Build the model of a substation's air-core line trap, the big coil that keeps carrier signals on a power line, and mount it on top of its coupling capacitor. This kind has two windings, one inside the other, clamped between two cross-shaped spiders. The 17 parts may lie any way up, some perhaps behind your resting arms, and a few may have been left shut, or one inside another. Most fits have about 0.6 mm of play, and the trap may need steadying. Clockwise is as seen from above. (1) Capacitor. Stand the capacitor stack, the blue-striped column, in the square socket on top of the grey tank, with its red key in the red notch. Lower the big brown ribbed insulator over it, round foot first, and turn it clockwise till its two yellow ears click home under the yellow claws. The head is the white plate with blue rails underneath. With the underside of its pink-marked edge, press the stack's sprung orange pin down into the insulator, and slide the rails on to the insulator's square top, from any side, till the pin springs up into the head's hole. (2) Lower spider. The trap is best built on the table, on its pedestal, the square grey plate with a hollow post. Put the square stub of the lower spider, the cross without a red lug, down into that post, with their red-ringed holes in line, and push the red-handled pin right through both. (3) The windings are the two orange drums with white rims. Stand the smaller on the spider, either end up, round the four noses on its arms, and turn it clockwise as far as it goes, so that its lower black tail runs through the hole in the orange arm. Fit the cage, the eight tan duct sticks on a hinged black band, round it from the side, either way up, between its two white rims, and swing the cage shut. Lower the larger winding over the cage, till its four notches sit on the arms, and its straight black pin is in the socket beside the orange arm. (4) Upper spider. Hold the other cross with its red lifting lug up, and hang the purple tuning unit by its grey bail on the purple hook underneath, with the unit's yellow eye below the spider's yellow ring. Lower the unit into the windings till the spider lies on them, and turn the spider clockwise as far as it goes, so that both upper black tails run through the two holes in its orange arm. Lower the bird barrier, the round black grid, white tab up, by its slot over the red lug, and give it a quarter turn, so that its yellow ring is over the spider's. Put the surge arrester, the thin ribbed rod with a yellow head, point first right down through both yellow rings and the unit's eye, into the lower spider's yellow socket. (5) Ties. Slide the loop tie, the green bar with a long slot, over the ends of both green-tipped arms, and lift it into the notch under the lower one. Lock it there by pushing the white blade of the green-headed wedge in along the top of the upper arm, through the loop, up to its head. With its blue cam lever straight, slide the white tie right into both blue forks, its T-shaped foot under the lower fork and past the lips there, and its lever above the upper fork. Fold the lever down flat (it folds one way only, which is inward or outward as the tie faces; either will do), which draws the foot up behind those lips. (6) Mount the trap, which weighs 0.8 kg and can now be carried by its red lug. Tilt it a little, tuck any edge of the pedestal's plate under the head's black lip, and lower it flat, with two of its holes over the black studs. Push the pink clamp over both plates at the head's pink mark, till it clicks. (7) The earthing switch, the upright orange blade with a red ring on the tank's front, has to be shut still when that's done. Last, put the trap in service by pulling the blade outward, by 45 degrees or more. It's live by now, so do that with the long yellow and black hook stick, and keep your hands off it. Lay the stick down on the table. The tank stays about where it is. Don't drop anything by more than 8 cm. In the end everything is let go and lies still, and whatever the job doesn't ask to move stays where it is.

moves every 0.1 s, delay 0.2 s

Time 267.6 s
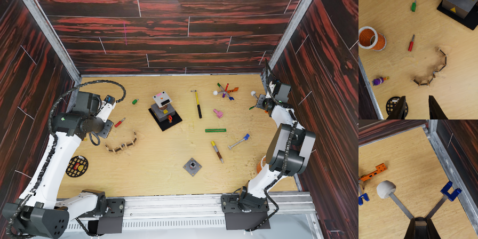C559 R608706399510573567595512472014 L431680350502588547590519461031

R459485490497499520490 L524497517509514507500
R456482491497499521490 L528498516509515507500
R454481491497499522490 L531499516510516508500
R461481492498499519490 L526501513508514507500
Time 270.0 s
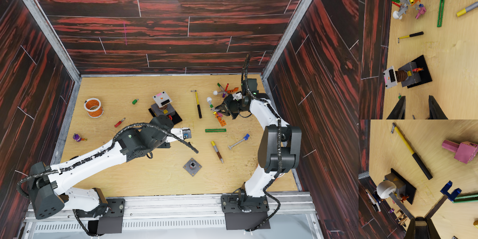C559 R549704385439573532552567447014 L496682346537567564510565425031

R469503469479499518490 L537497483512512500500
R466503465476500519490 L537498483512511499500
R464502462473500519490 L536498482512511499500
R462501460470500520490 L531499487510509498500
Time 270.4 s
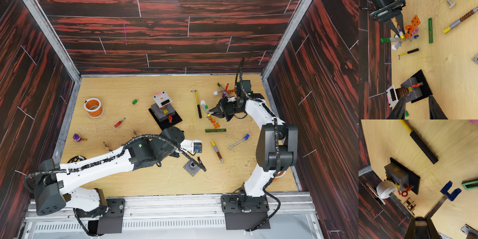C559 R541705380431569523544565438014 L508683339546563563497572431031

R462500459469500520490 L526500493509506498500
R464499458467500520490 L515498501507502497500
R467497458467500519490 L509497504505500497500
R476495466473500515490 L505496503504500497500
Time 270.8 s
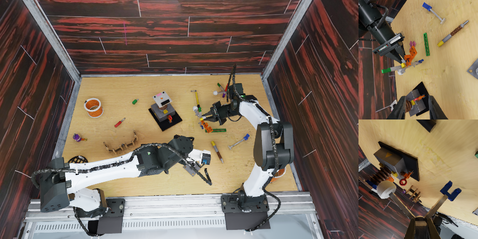C559 R531706373423563510536556425014 L517684334552559561489576436031

R480494467474500514490 L504496503503499497500
R482493469476500513490 L504497503503499498500
R482494468476500513490 L503497503503499498500
R485495471479500511490 L503497503502499498500
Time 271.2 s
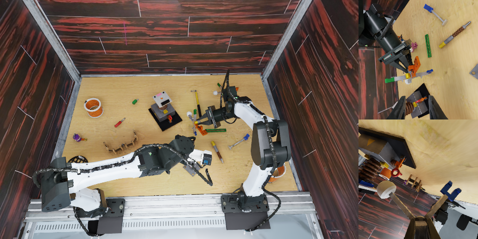C559 R524706367417556499531545416014 L518684334553558562489578438031

R488494474480500510490 L503497503502499498500
R489493477482500509490 L503497503502499498500
R489493476482499509490 L503497503502499498500
R489493475482499509490 L503497502502499498500
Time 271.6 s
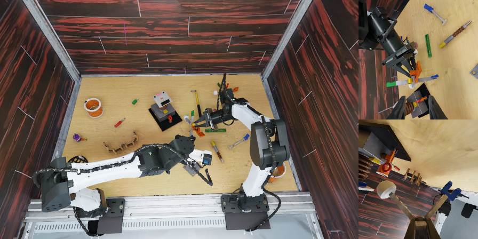C559 R521705364414551494528536411014 L518684334553558562488578438031

R491492475482499508490 L503497503502499498500
R492491476482499508490 L503498502502499498500
R493490478484499507490 L503498502502499498500
R495491480486499507490 L503498502502499498500
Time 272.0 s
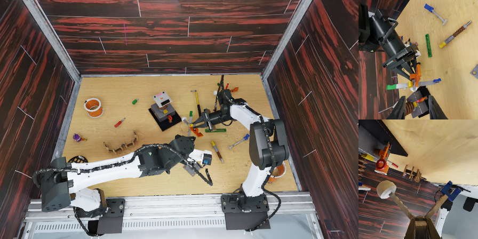C559 R518705362413549491527531409014 L518684334553557562489578438031

R496492483488499507490 L503498502
R497492484489499506490 L503499502
R497493484489499506490 L503499501
R497493485489499506490 L503499501
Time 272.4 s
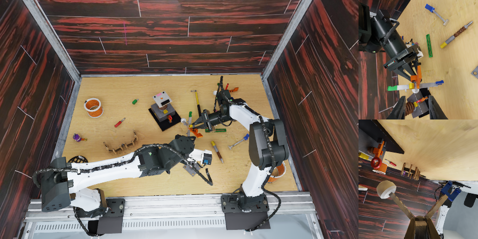C559 R518704360413547489527528408014 L518683334553557563489578439031

R497493485490499506490 L503499501
R497493485490499506490 L503499502
R497492485490499506490 L503499502
R497492486490499506490 L502500501
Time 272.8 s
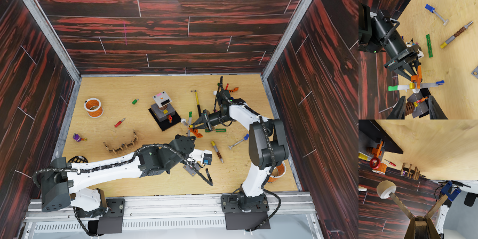C559 R518704360413547488527527408014 L518683334553557563489578439031

R497492486490499506490
R497492486490500506490
R497491486491500506490
R497491486491499506490
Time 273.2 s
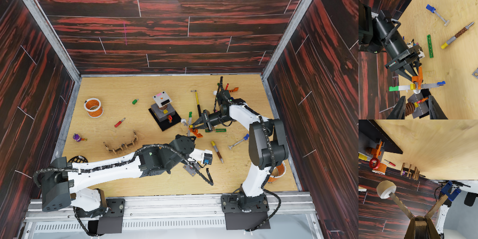C559 R518704360413547488527526407014 L518683334553556563490579439031

R497492486491499506490
R497491486492499506490
R497491486492499506490
R497491486492499506490
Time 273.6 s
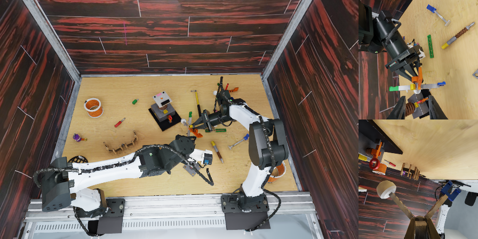C559 R518705360413547488527526407014 L519683334554555564490579439031

R497491486492499506490
R497492486492499506490
R497492487492499506490
R498494489493499504490
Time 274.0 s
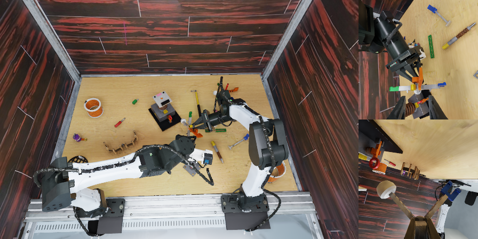C559 R517704360412546488527525407014 L519683335554555564491579440031

R498495491494499504490
R499496492495499503490
R499496493496500503490
R499496493497500503490
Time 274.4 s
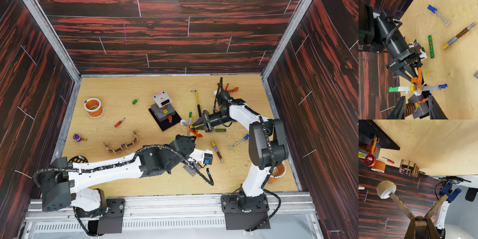C559 R517703358411544486526523406014 L519683335554555564491579440031

R499496494497500503490
R499496493496499503490
R499495494497499503490
R499495494497500503490
